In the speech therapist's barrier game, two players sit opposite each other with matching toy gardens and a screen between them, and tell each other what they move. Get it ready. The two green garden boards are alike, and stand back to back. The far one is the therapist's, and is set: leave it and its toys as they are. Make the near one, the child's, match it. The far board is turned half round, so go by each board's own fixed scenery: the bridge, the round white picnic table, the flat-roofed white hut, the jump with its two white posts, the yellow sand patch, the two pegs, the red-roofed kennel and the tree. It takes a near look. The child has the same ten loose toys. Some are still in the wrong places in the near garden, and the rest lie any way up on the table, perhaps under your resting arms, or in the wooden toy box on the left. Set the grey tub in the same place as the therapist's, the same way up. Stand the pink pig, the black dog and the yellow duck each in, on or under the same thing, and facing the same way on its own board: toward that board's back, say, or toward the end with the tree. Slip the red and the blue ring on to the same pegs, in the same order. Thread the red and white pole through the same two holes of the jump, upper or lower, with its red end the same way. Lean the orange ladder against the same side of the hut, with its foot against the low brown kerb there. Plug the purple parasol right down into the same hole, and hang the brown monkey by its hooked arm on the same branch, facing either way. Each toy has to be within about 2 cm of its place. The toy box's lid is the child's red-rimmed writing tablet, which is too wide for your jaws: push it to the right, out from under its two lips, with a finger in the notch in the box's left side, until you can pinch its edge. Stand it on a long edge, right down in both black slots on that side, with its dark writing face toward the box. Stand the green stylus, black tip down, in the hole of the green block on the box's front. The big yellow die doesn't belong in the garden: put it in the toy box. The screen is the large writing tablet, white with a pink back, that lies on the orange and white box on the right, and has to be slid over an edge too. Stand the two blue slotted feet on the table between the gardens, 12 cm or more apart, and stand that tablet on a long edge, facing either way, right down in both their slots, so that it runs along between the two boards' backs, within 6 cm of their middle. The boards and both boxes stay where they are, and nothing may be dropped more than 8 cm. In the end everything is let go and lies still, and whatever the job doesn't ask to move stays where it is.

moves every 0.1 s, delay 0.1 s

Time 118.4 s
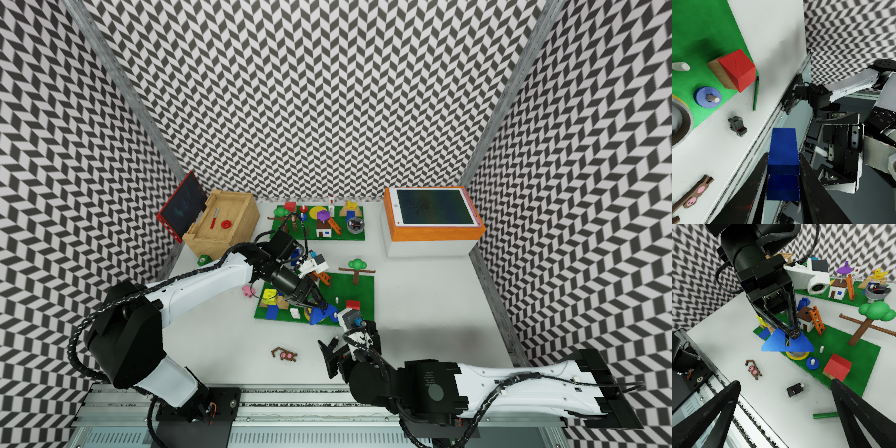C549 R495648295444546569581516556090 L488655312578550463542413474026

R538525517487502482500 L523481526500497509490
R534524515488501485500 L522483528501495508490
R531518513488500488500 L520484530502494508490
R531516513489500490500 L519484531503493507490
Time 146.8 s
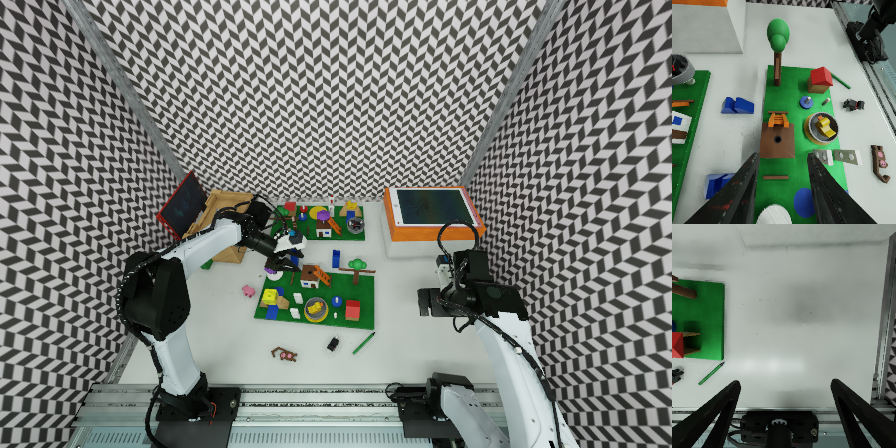C549 R561659316501594535600499500090 L467664350576564489491493401047

L509502502506501490500
L508500502505501492500
L507498503504500493500
L506498502504500493500
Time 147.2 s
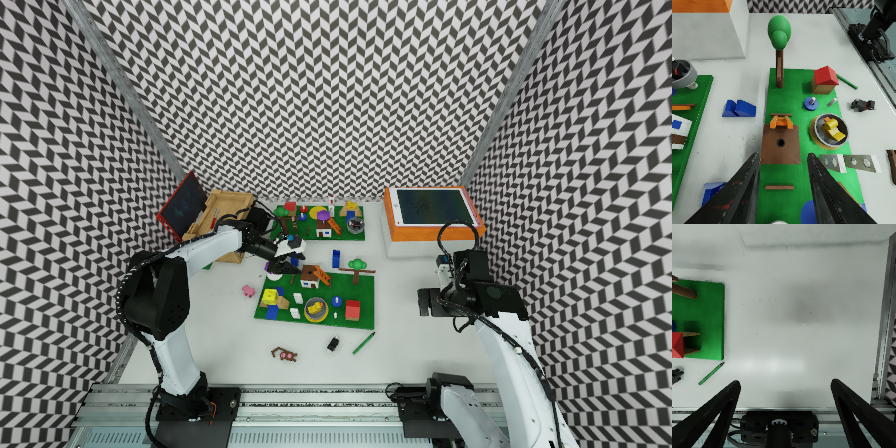C549 R561659316501594535600499500090 L468668350580560491491497400047

L506499501502500494500
L505500500502500494500
L505499501502500495500
L505500500501500495500
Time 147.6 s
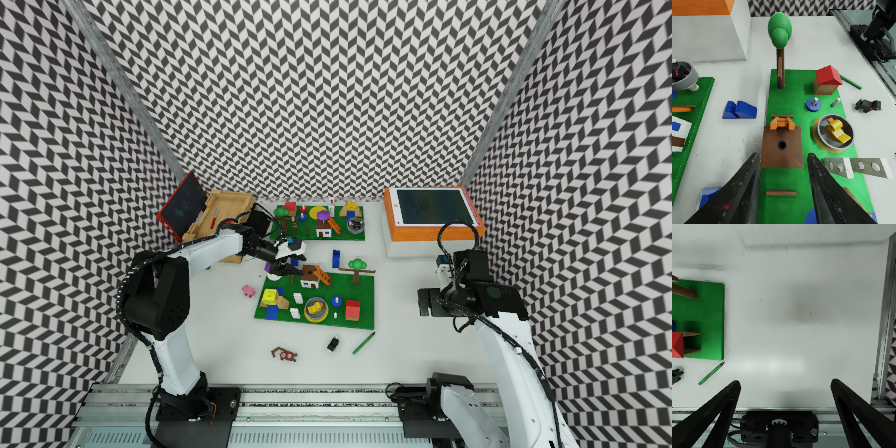C549 R561659316501594535600499500090 L469670350581558492491499400047

L504497501501500496500
L504495501501500496500
L504495501500500497500
L503495500500500497500
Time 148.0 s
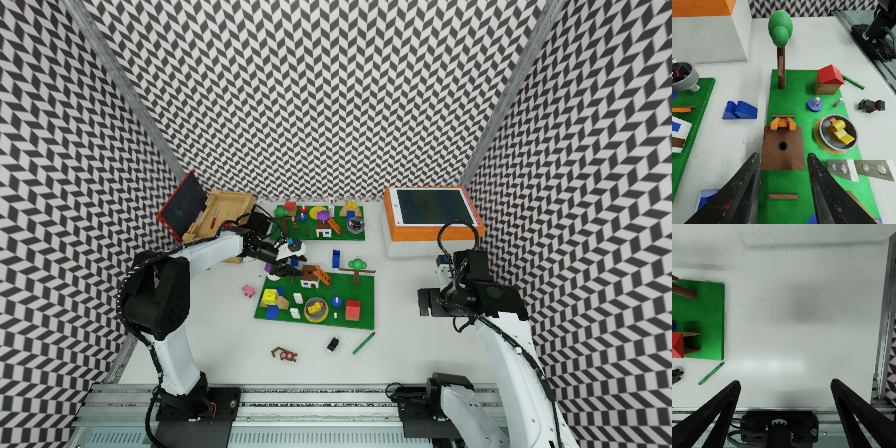C549 R561659316501594535600499500090 L469671350582557493491500400047

L503495500500501497500
L503496499
L502497499
L502498500
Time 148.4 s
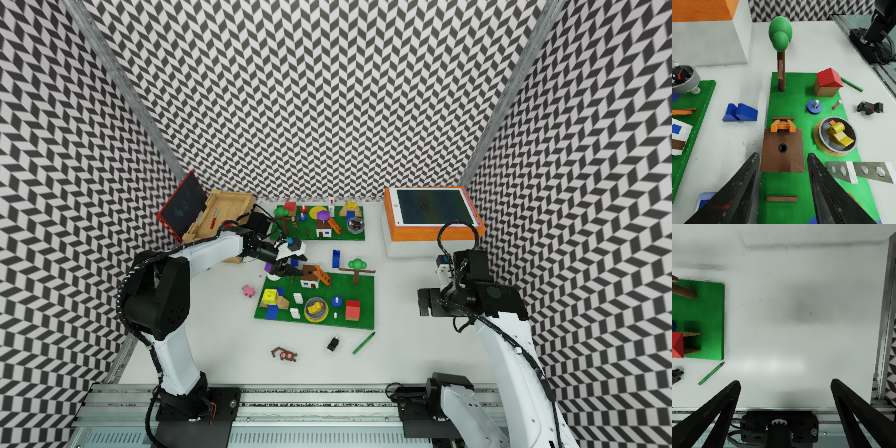C549 R561659316501594535600499500090 L470670350583555492491500400047

hold
hold
hold
L509505501
L516508502501499501500
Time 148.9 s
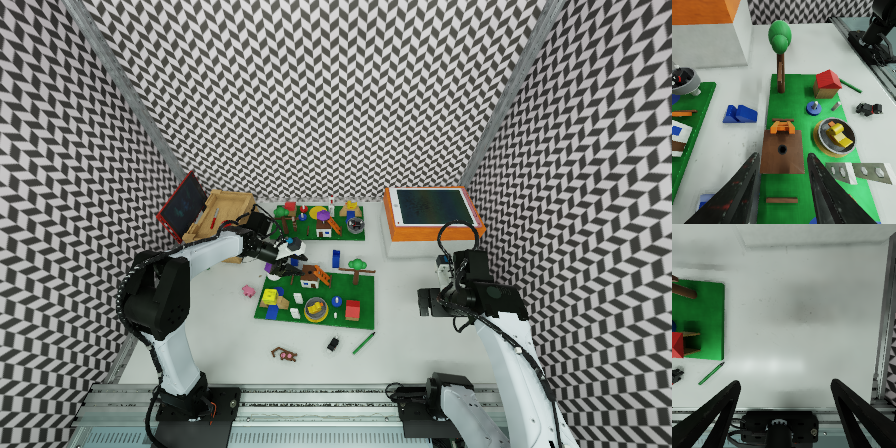C549 R561659316501594535600499500090 L470669350584554492491500400047

L519511503
L519515500
L515516500499498502500
L510516500499498503500
